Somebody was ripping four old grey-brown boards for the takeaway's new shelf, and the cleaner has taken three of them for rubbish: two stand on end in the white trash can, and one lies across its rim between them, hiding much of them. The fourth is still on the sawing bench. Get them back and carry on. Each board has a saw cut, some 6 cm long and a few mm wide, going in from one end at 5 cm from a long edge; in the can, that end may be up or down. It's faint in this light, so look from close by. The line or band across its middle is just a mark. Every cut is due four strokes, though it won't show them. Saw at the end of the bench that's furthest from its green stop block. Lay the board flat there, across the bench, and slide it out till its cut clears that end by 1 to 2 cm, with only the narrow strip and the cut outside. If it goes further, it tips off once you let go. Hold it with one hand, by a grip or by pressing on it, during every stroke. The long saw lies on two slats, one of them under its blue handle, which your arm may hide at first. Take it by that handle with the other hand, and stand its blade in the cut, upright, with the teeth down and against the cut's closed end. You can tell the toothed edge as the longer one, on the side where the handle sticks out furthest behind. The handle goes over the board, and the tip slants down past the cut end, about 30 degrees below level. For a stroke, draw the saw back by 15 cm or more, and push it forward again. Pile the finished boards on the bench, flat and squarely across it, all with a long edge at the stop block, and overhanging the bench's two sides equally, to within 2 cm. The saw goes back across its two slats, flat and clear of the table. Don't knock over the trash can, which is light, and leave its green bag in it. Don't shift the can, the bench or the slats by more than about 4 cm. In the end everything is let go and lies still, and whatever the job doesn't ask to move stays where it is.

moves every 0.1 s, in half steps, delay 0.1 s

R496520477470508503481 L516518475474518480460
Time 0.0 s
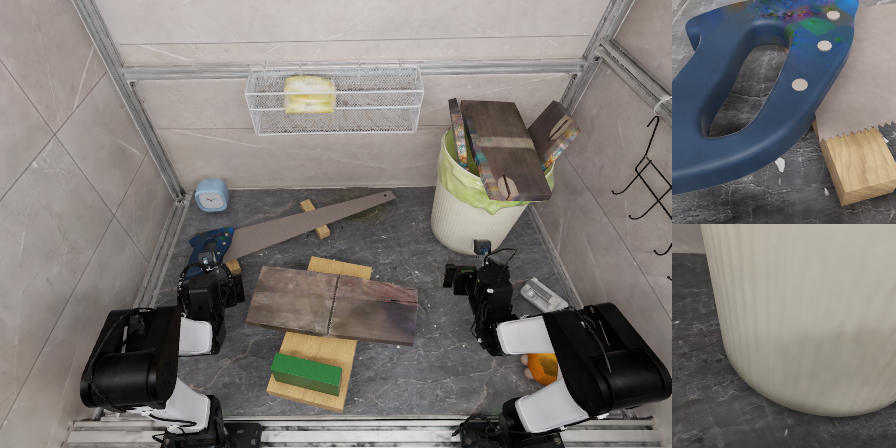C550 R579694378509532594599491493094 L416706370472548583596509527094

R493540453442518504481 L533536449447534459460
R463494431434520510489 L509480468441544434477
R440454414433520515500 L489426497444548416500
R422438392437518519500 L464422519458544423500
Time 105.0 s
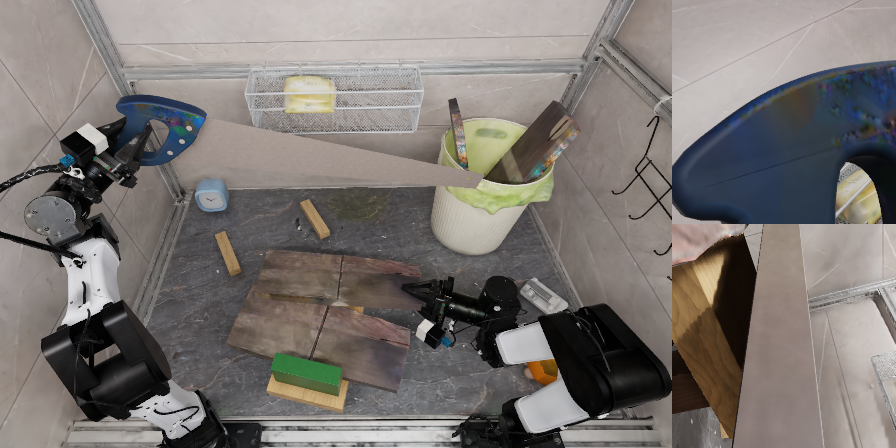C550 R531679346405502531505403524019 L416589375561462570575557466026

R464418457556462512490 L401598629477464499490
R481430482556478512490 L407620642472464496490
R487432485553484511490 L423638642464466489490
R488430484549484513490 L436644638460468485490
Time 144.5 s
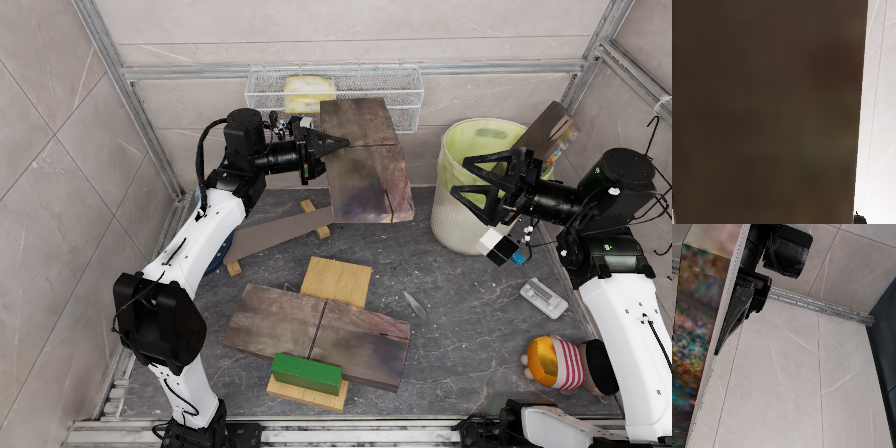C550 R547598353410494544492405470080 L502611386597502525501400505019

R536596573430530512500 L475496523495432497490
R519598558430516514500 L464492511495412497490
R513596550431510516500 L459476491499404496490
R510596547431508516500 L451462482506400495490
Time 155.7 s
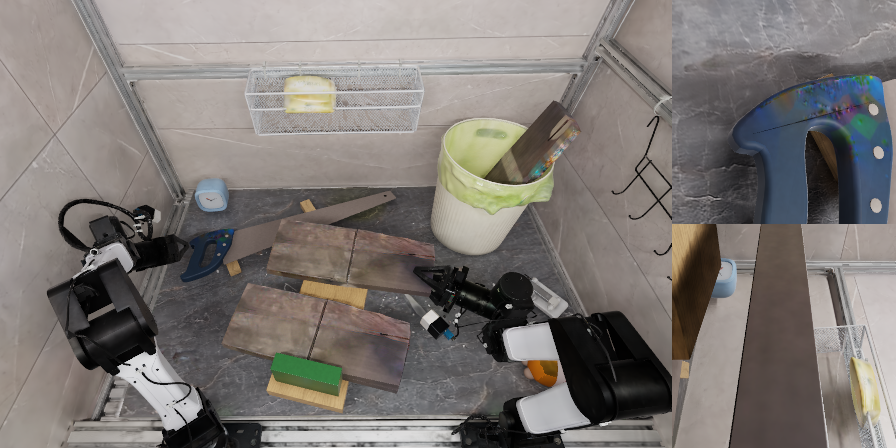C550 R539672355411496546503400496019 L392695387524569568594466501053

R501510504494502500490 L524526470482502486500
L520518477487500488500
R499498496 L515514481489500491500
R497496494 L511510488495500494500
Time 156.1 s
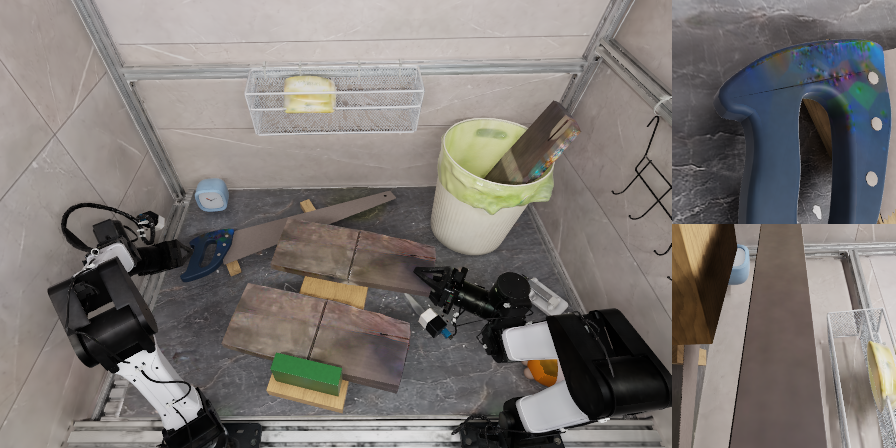C550 R539674356413499550502400500019 L394698384528572563592462503053

R497496494 L505508493
R497496494 L503506497
R499496496
R497496497
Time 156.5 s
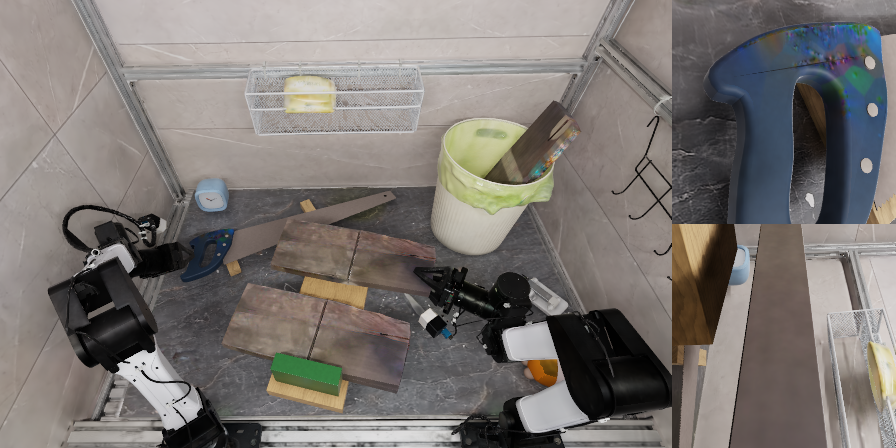C550 R539674356413499549502400500019 L395699383530573562591460503053

R499496499
hold
hold
hold
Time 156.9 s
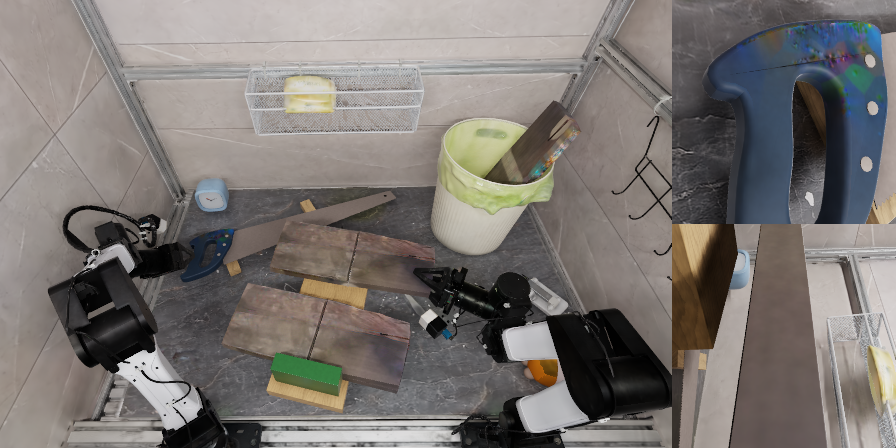C550 R539674356412498548502400500019 L395699382530573561591460503053

hold
hold
hold
hold
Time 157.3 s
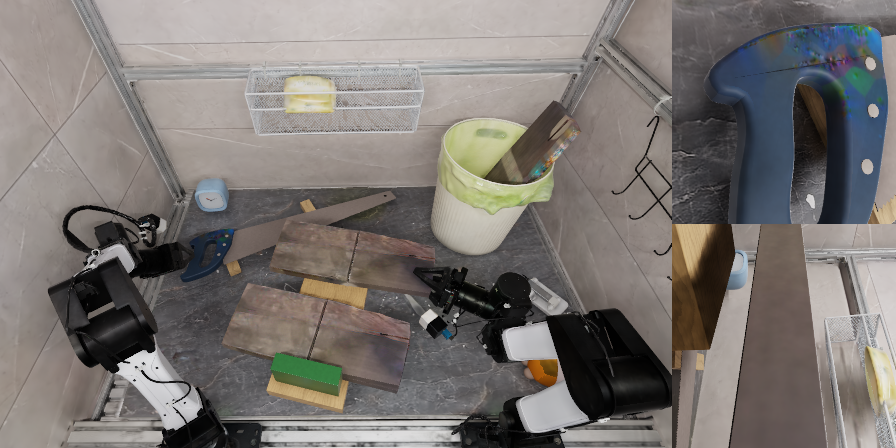C550 R539674356412498548502400500019 L395699383530573562592460503053

hold
R501504501504500499490 L498512513501498501500
R503510500507500499490 L496522528503496503500
R504520499506500497490 L497538535
R503526497507500496490 L502544538
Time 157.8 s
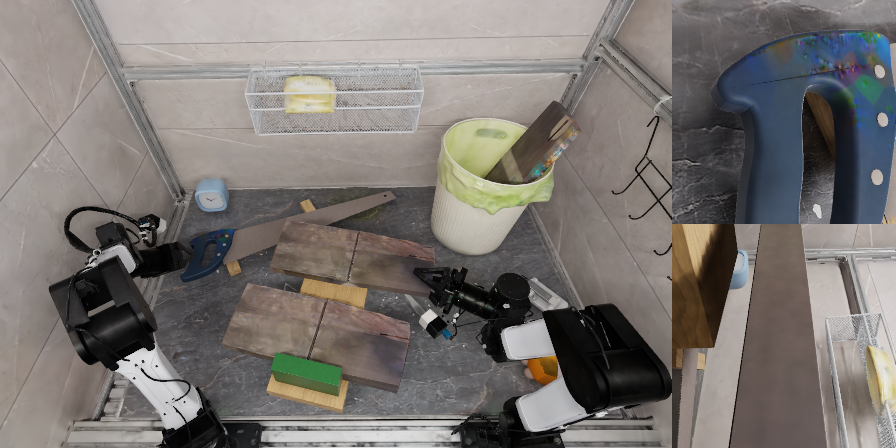C550 R539675356412498548502400500019 L394701385529572563591459504053

R503528495507500496490 L505540536
R503532495506500495490 L504534531501496504500
R505532493504498496490 L503528530500496506484
R505526493504498496490 L500528530500496506484
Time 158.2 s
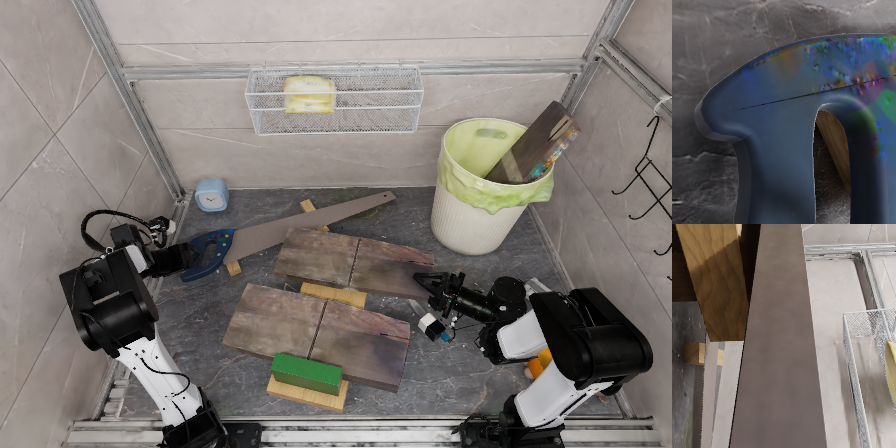C550 R540683357413501549501400504019 L397709390531571563591458504045

R502510493509498498490 L501528528500496506491
R500508492506498497490 L501526531501496507500
R500508492 L500520530500496508500
R500508492 L500518527500498508500
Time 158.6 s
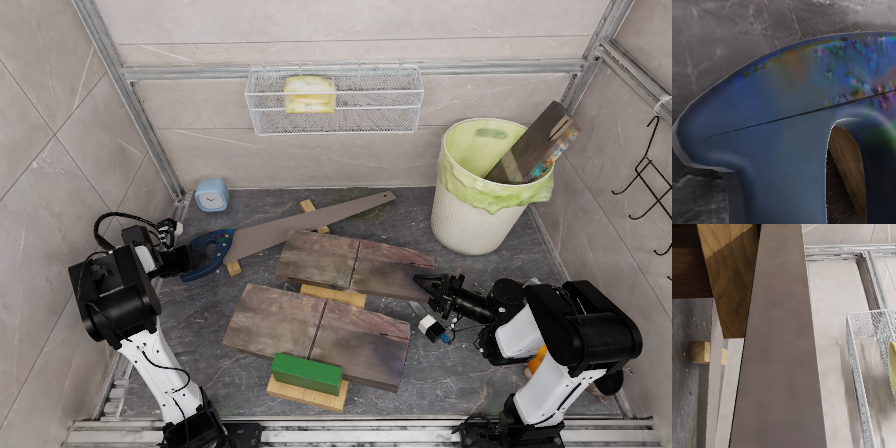C550 R540683357413500549501400502019 L399714393531572562590457504036

R500508492 L495510521498498507500
R500508492 L489500518501498507500
R500508492 L488496513501498507500
R500506492 L488496511501498507500
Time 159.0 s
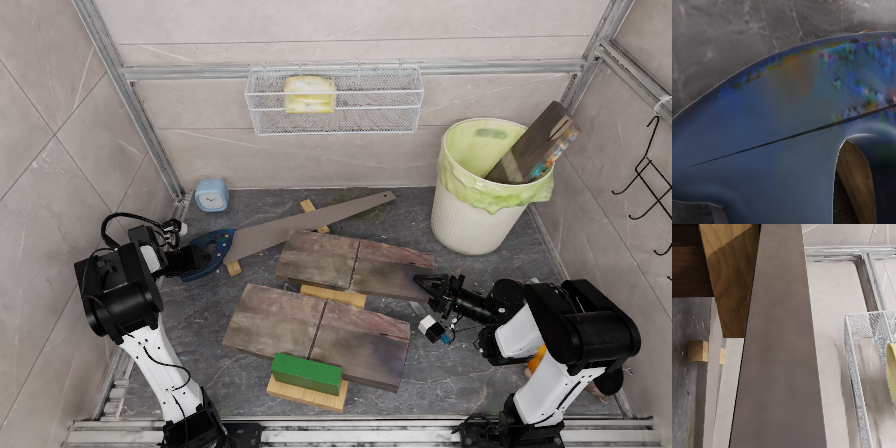C550 R540683357413500548500400500019 L400716394532572561590457504036

R499506493 L488496511501498507500
R499506493 L488496511501498507500
R499506496 L490496509501498507500
R497506497 L494494508
